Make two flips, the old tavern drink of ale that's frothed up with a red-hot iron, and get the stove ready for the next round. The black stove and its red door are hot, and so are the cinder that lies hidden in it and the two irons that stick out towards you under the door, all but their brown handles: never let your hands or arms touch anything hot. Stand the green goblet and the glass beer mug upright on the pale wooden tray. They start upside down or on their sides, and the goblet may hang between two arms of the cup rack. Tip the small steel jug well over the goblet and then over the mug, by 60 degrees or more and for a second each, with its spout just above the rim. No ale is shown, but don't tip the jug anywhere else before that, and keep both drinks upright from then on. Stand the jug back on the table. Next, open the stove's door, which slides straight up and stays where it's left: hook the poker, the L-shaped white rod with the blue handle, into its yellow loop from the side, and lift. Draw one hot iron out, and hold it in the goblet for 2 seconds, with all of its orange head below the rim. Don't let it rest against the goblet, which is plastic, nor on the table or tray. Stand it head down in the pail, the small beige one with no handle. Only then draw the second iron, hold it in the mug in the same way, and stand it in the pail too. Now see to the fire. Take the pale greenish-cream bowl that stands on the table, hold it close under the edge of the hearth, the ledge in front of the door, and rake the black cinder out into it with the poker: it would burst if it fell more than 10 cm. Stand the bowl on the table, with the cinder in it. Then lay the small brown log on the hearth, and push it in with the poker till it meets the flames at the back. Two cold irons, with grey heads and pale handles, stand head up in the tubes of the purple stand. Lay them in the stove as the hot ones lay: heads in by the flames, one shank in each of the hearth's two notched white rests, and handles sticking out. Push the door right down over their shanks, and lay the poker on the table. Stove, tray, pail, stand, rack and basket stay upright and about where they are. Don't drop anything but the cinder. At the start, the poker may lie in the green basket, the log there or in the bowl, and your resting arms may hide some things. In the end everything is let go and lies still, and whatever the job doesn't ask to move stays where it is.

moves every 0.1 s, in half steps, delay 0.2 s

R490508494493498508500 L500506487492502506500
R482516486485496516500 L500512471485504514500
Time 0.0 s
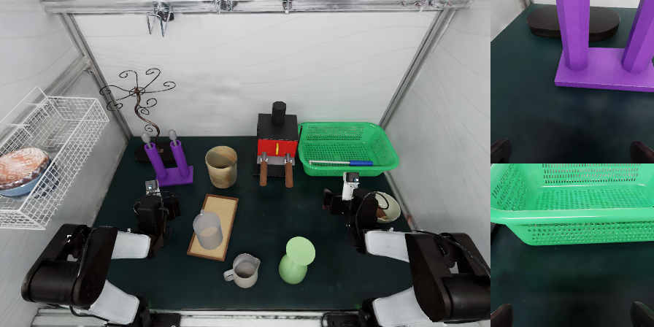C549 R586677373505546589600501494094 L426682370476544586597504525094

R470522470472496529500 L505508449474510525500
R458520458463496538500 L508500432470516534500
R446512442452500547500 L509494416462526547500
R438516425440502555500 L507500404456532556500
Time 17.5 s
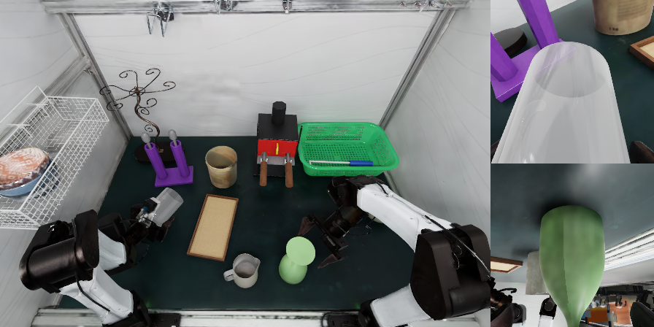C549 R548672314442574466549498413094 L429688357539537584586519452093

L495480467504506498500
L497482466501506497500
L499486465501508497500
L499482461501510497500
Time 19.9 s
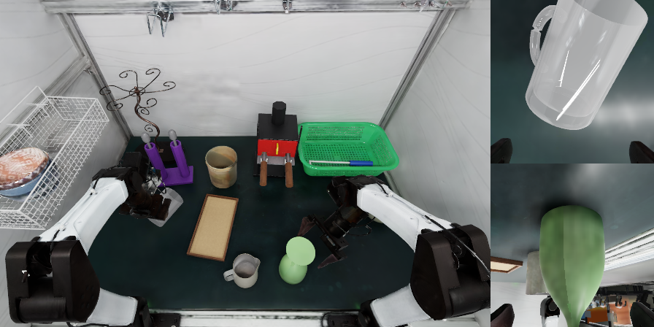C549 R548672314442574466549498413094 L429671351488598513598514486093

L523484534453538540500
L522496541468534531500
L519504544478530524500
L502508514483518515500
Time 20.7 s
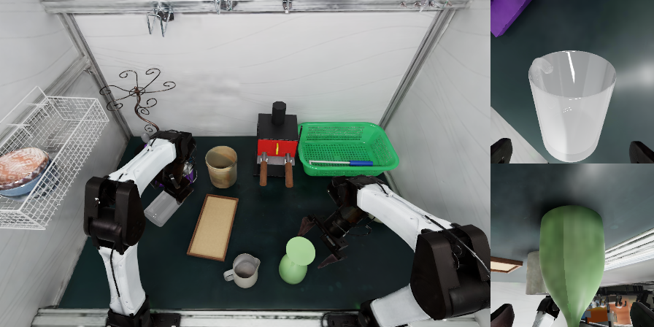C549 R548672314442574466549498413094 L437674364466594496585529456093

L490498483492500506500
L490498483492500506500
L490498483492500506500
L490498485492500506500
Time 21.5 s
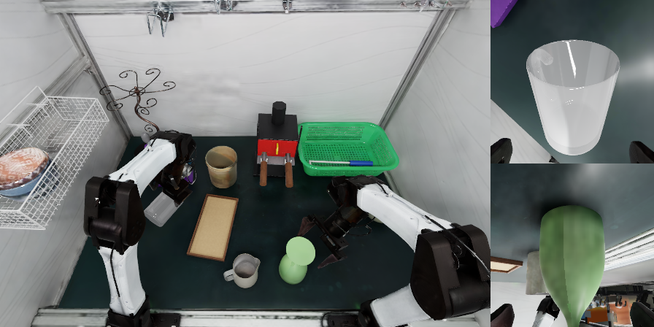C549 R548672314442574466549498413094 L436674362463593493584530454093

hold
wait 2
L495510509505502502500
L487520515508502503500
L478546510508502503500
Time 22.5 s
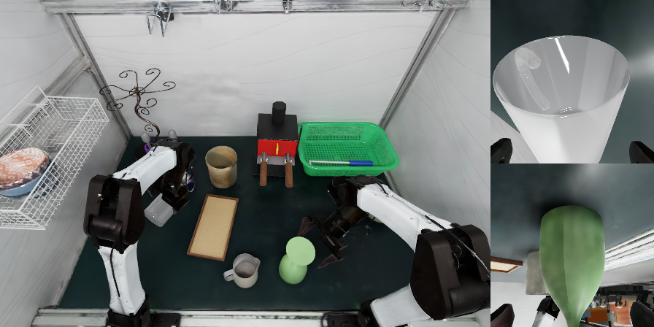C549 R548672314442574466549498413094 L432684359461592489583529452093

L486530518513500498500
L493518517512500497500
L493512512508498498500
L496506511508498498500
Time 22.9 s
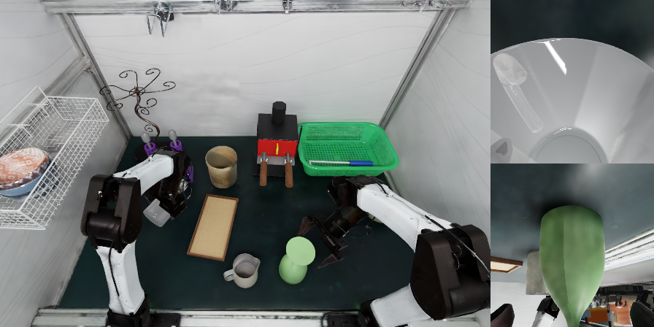C549 R548672314442574466549498413094 L429690358461592491583530453093

L498502510505498497500
L497502508
L497500508
L497500508
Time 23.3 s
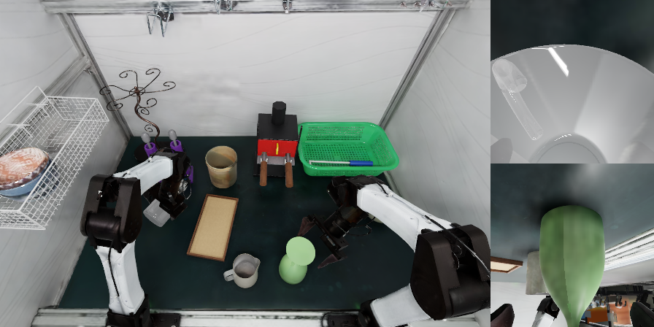C549 R548672314442574466549498413094 L429691359462592491583530453093

L499500507
L499500507
L500500504
hold
hold
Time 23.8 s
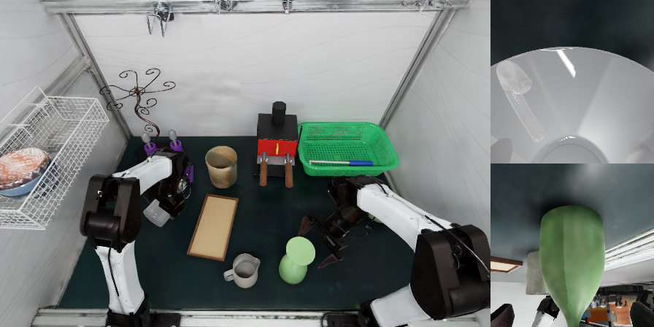C549 R548672314442574466549498413094 L428691360462592492583531454093

hold
hold
hold
L502498499500500500460
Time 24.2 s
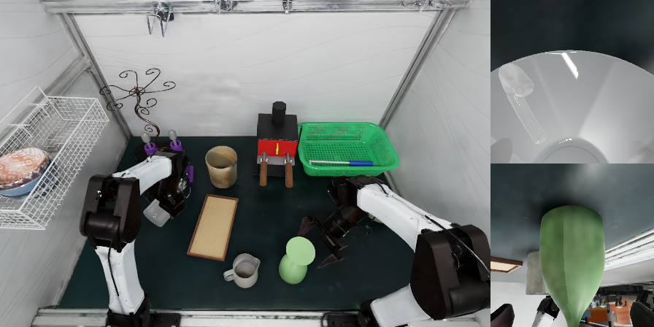C549 R548672314442574466549498413094 L428691360462592493584531455093

L502498499500500500460
L502498499500500500460
L502498499500500500460
L502498499500500500460
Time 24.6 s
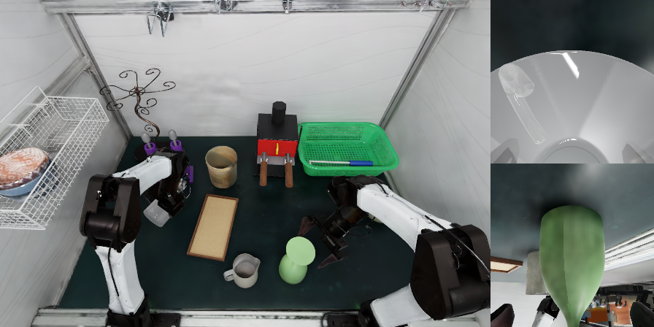C549 R548672314442574466549498413094 L428691360462592493584531455083

L502482495
L501466488496500500490
L503442488
L506418488496500497490
L513412500504500489490
L522414505511500481490
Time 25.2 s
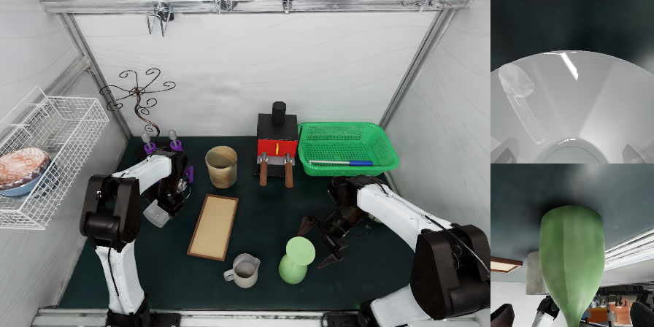C549 R548672314442574466549498413094 L429689358464593489584527454083

L546428504520500462490
L566440504524498444490
L586446503528500429490
L599452504531502417490
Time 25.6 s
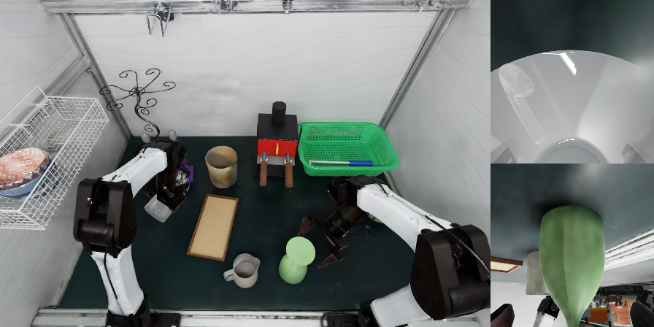C549 R548672314442574466549498413094 L435680360479598495588517456083

L610454508535506410490
L617450513539508404490
L621440518545514403490
L622432524548518402490
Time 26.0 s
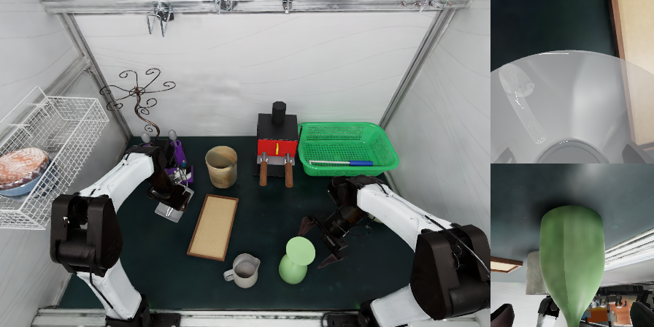C549 R548672314442574466549498413094 L448675356519598505590485458083

L623428526556526403490
L622426528562532402490
L615430532572540410490
L606432536584544416490
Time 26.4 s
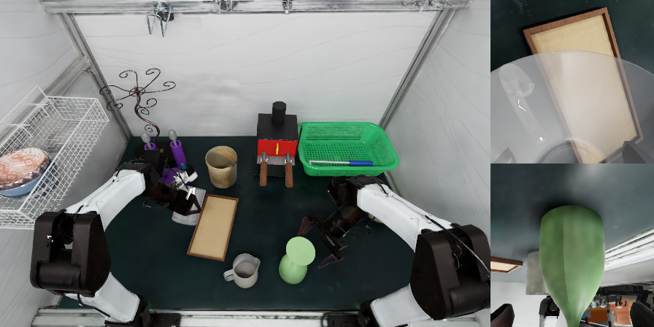C549 R548672314442574466549498413094 L463673353558580515574456449083

L590434546595546430490
L581432550606546443490
L566434564612540460490
L556446566611534472490
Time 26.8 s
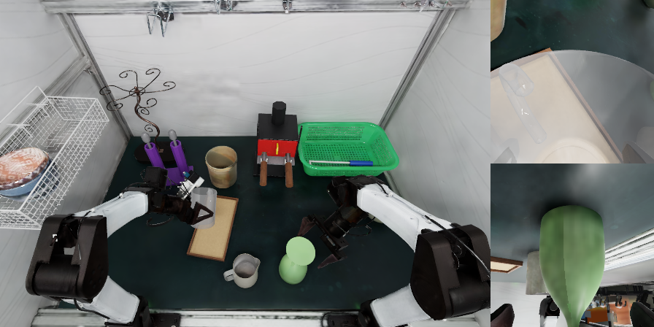C549 R548672314442574466549498413094 L473673353581553524551454427083

L543456562600524481490
L534458557591518487490
L526466541572516488490
L523476529556514487490
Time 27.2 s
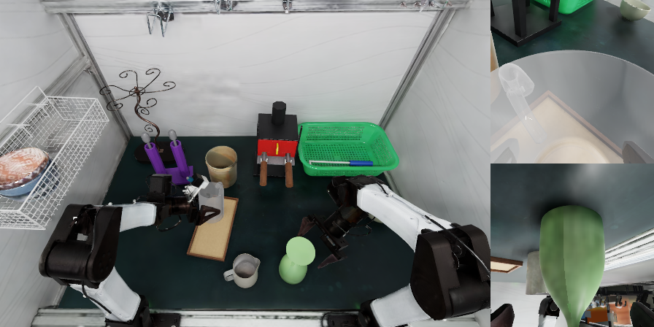C549 R548672314442574466549498413094 L478677360587537533541482411083

L518482518540514490490
L517486512531512490490
L516472510527512492490
L516464510527512492490
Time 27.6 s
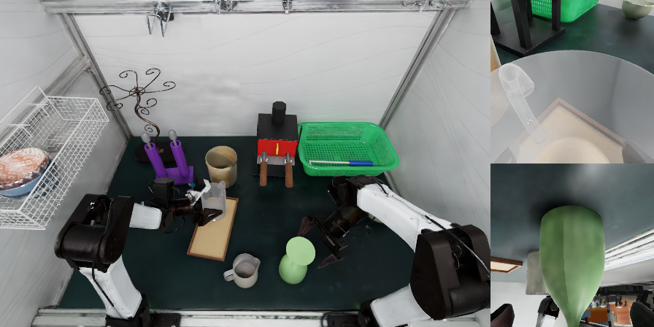C549 R548672314442574466549498413094 L479681361588533534540488409083

L515462508524512491490
L515462508524512491490
L514464507523512491490
L514464507523510491490
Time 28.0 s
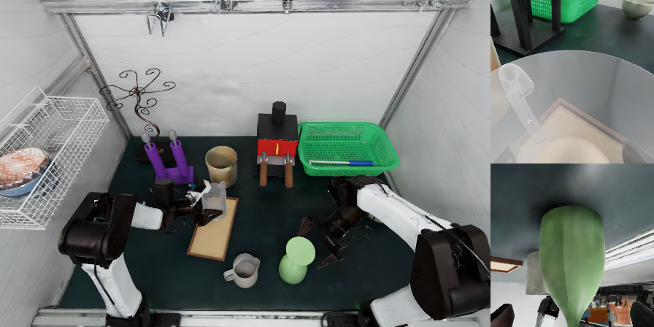C549 R548672314442574466549498413094 L479681361588532535539490409083

L512466507522510494490
L511472508518506496490
L506480508513504498490
L502484510510502498490
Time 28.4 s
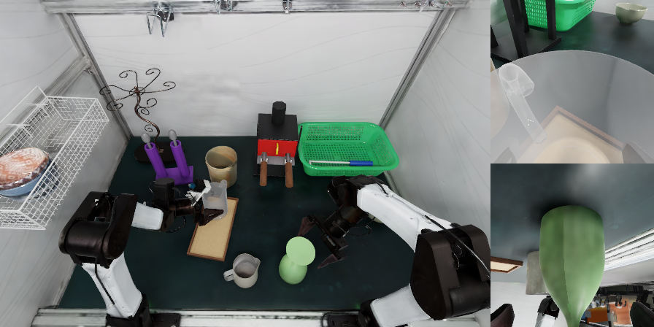C549 R548672314442574466549498413094 L480678361590528533535494407083

L500490509506500499490
L499494507
L498500505
L497502504
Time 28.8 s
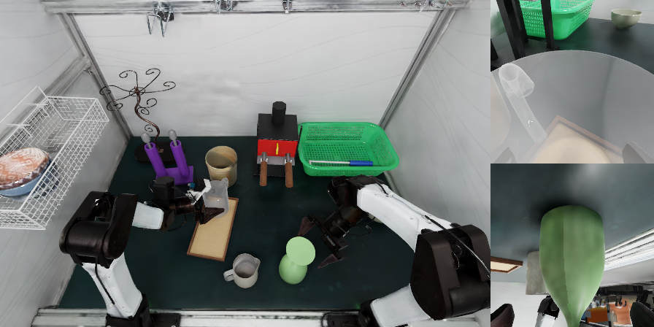C549 R548672314442574466549498413094 L481676362591525532534498406083

L496502502
L498504501
hold
hold
L498504501
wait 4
L499510503501498502490
L497516504504498503490
L499524503
L499528503503498501490
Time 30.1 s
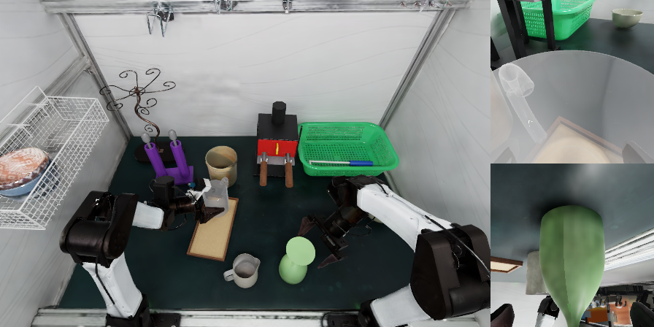C549 R548672314442574466549498413094 L481678362591526533534497406083

L500522500
L499518498500500500490
L500506496
L500504496
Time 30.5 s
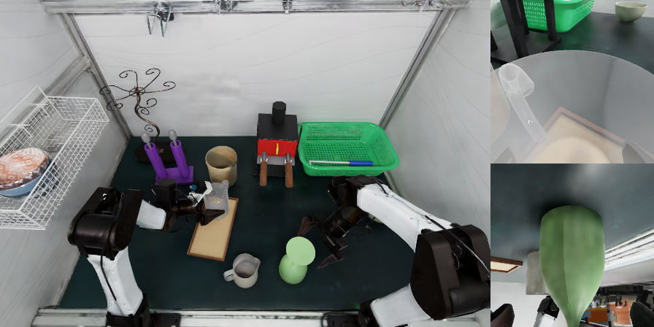C549 R548672314442574466549498413094 L481682363591527533535497406083

L500504496
L500504496
L500504496500500500514
L500504496500500500512
L500504496500500500511
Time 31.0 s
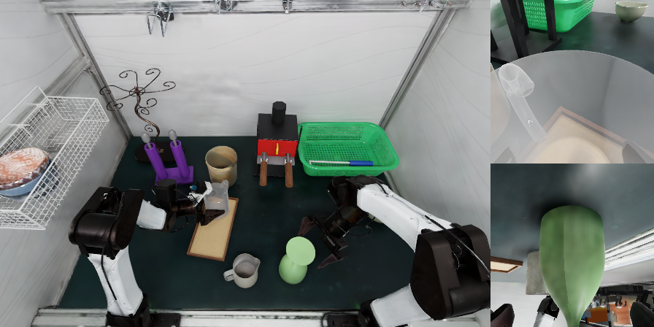C549 R548672314442574466549498413094 L481682363591526533535497406083

L498508492
L498512490494500501500
L499512489494500501500
L500512491494500501500
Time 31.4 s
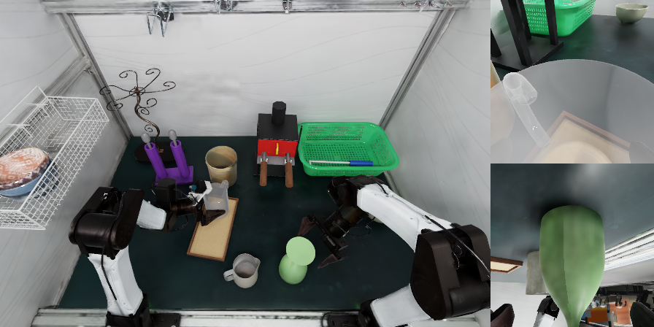C549 R548672314442574466549498413094 L481681363591525534535500406093

L499510494494500501500
L498506496
L498506496
L501504497
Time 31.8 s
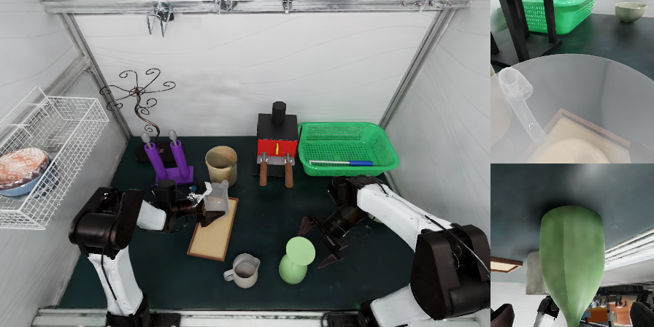C549 R548672314442574466549498413094 L481682362591526533535499406093

hold
hold
hold
R499502498500490500500 L493500494500502500500
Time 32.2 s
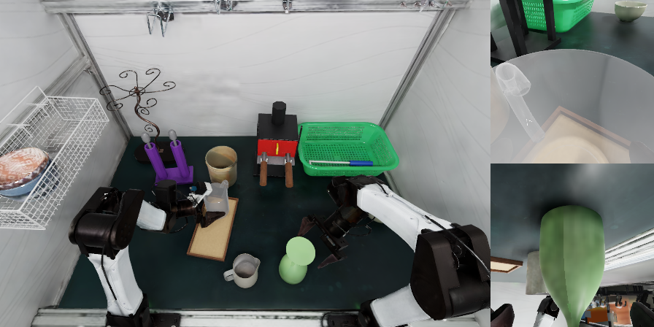C549 R548672314442574466549498413094 L481682362591526533535498406093

R500504496501480497500 L486500489499504498500
R495510498501470497500 L474496483
R488514499499462498500 L465490481
R479520501500468500500 L460482481
R473524504499478503500 L461472483
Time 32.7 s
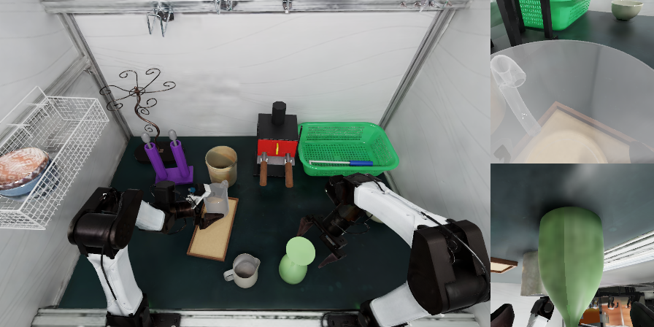C549 R547673315446575461557498418094 L478684360591527531534496406093

R466534494502488504500 L458464482506504499500
R460546490504494505500 L452466478506506499500
R460554477502496504500 L447468477504504498500
R463554473499498503500 L445470477502502499500
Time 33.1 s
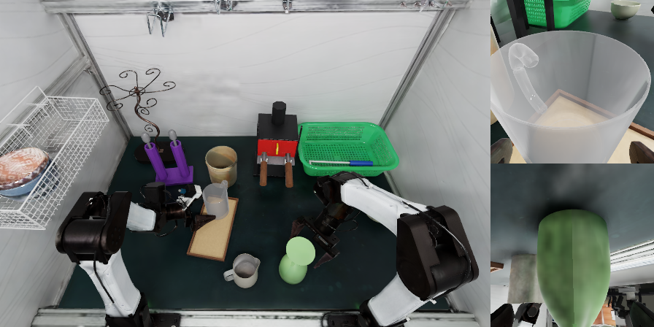C549 R543677313450574456565499424094 L471681358591527532534496406093

R468542484 L447468481488492503500
R472532491 L448468485475482508500
R480524494501502502500 L447452477462470514500
R486520493498500501500 L440442471450458521500
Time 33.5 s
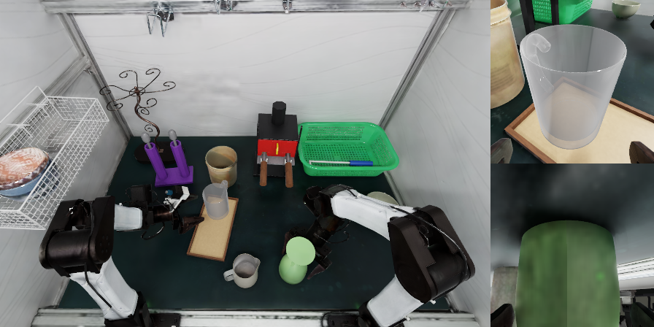C549 R539684309451574454567498426094 L462678355589529534538491408093

R488512494 L431426462448446527500
R491510495 L425418458446438530500
R493508494 L420420449447432532500
R495508494 L416424445447428532500
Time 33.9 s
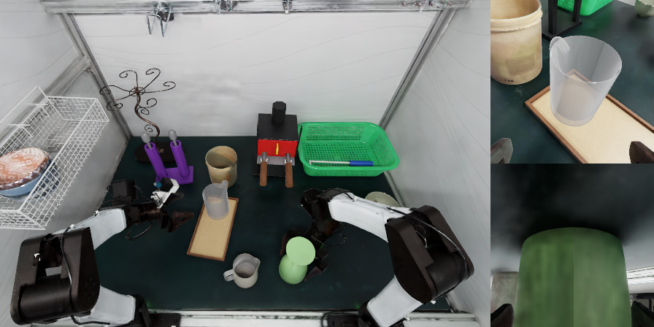C549 R538686309451575455567499426094 L454665351576545546558484420093

R495508494 L413426437453424531500
R495508494 L413424433460424532500
R496506495 L418424435469428532500
R496502497 L422422438477432531500
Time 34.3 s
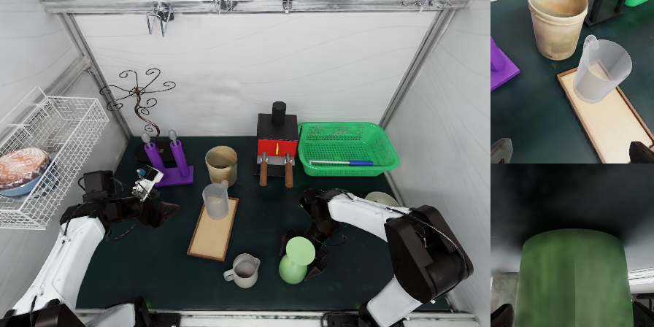C549 R538686308451574454567498426094 L442647345546566560585486450093

L432434446483444526500
L440444453490452520500
L459460469495466513500
L471468481500478509500
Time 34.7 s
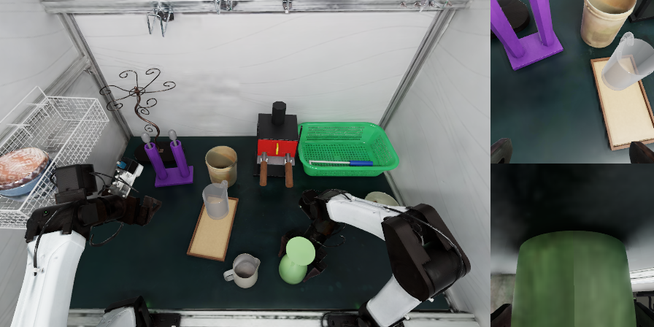C549 R538687308451574454567498426094 L434637340524573564596494471093

L481476489501486506500
L487478495503490505500
L490478498504492505500
L489478501506492504500
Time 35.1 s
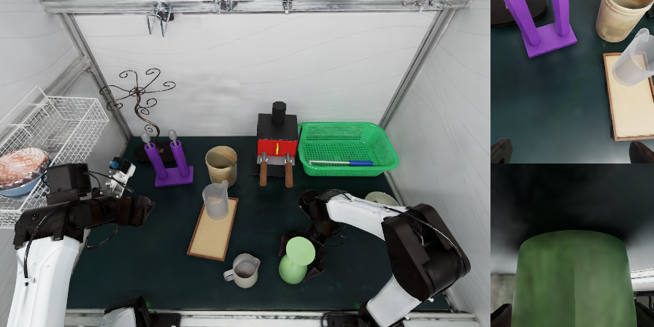C549 R538687308451574454567498426094 L432636337518575563597496478093

L489478501506492504500
L490478502506492504500
L494480501506494504500
L496486500505496502500
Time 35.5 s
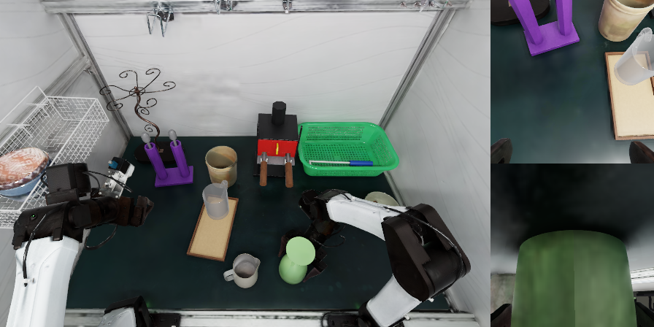C549 R538687308451574454567498426094 L431635337516575564598496480093

L497492499
hold
hold
hold
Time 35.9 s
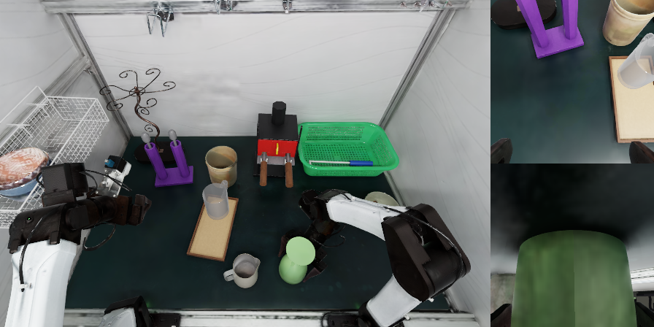C549 R538687308451574454567498426094 L430633337514574566598498481093

hold
R500500500500500500460
R500500500500500500460
R500500500502500499460
R500500500502500499460
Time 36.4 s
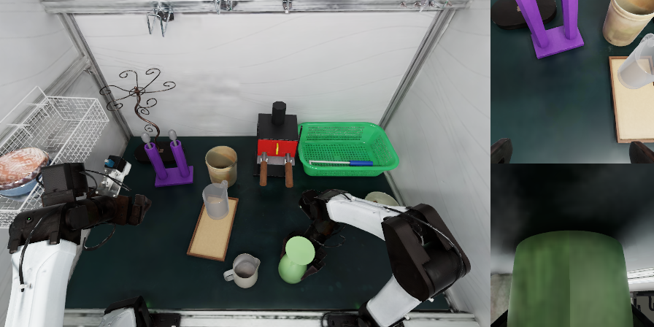C549 R538687308451574454567498426079 L430633337514574566598498481093

R500500500502500499460
R503484496499500498490
R506470493496500497490
R506446493
R503422496500498500490
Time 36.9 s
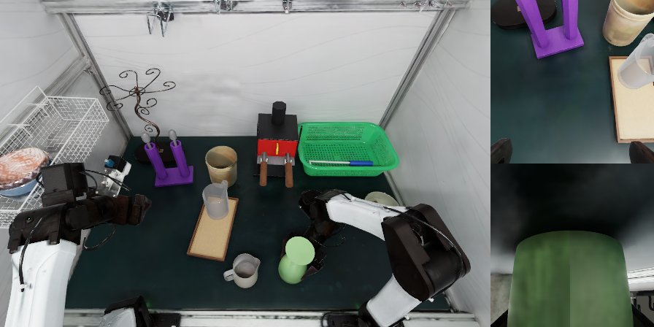C549 R538686307451573453567496426079 L430633337514574566598498481093

R499414503511490508490
R498418501516482515490
R500434500525466526490
R499444503537452536490
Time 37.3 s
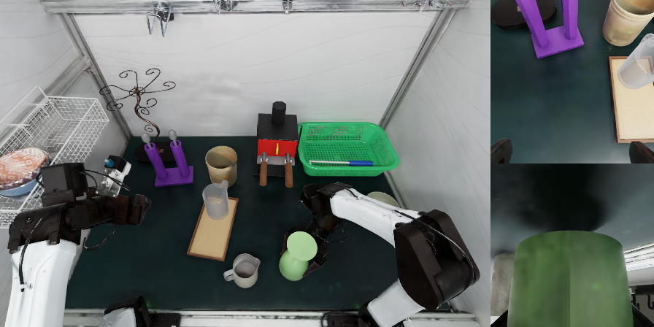C549 R537676308451574454569500427079 L430633337514574566598498481093

R495456509551438547490
R493462517563432554490
R492470521570426560490
R492474526573424560490
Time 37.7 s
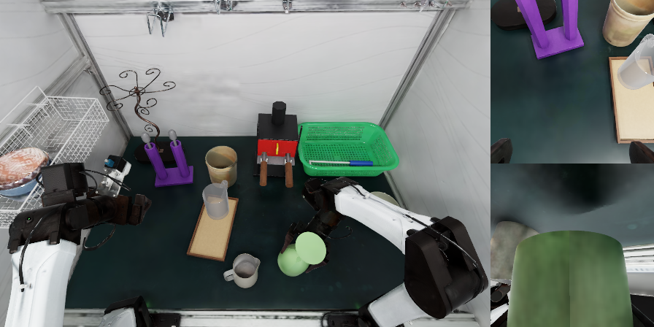C549 R537672309451574455583524449079 L430633337514574566598498481093

R492482530576424561490
R491488533576424561490
R489490538579424560490
R488492541581424559490
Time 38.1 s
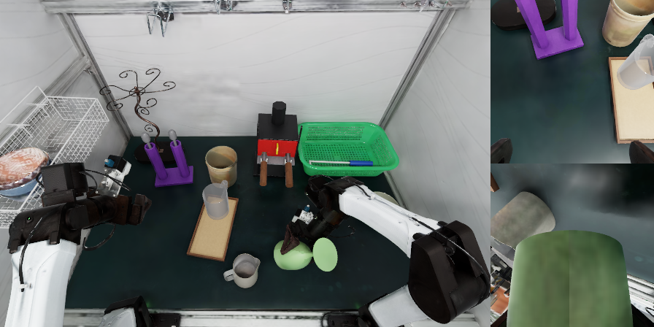C549 R537672312447574459583555492079 L431633337514574566598498481093

R486494549584426560490
R484498554584430560490
R482502564585432557490
R481504571587434556490
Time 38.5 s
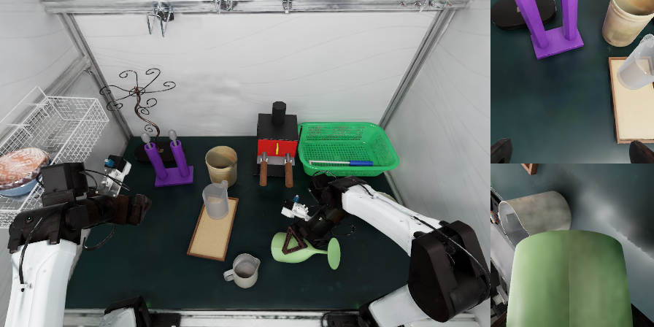C549 R535672319441573466561568541079 L431633337514574566598498481093

R478506579588438554490
R477506586590442555490
R479510585586450550490
R480514583580458546490
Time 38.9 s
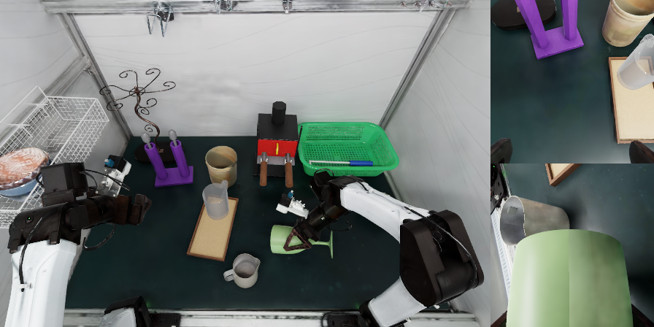C549 R533676328435570472528557577079 L431633337514574566598498481093

R481522571565468538490
R484530559551476529490
R489528538534486519490
R496522524519492513490
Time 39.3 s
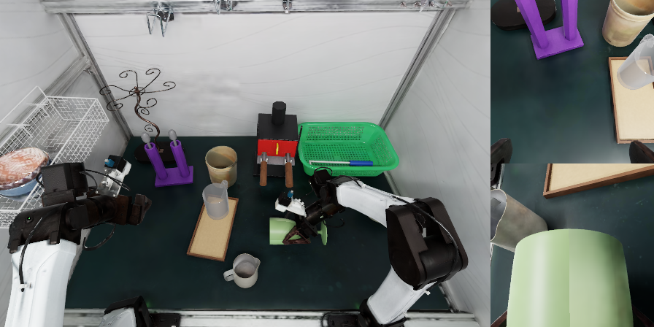C549 R530681337428567480506535594079 L431633337514574566598498481093

R498506519512496512490
R497496517510498511490
R498492514507500510490
R497490512507500510490
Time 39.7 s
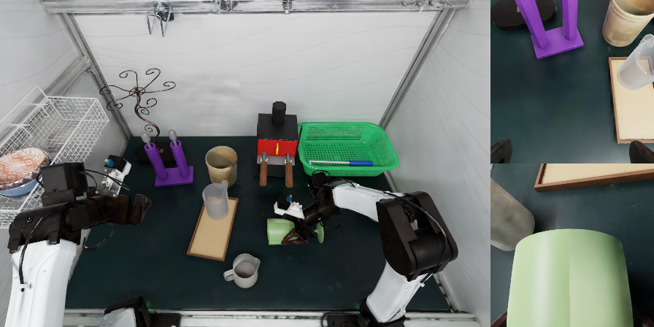C549 R530685339428567481502529596079 L431633337514574566598498481093

R499490512504500509490
R498490510504500509490
R498492510503500507490
R497494508503500505490
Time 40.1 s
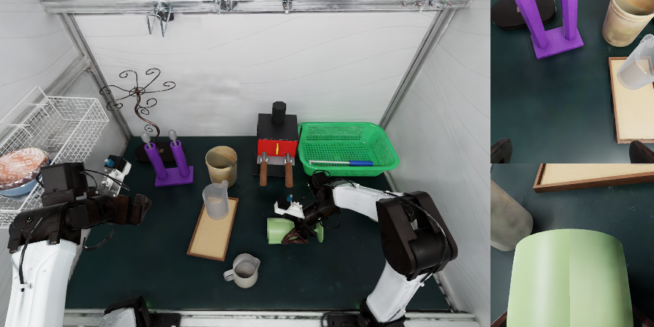C549 R530684339427566482501528596079 L431633337514574566598498481093

R498496505
R500498504
R500498504
hold
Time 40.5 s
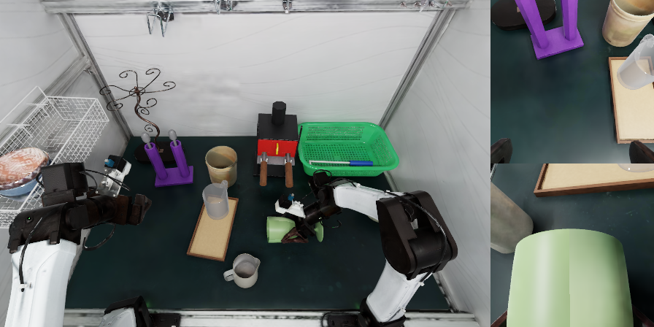C549 R529684340425564482501527596079 L431633337514574566598498481093

hold
hold
R500512504503502501490
R499528507
R501536502
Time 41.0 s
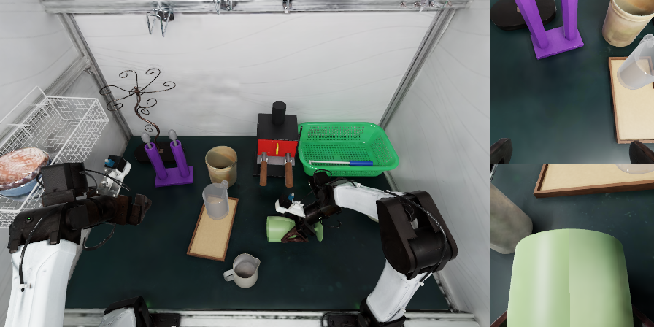C549 R529684340425564483500527596079 L431633337514574566598498481093

R503538492
R504524489
R503512492
R502508495
